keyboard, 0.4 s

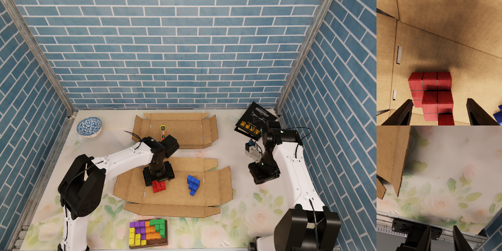R 259 728 352, -1 100 -1, 94 1 35, 27. L -112 854 407, 1 100 0, 95 -1 31, 69. Camera 895, 0 77 64, 100 0 0

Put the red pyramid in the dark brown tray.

R> x1 L> r1
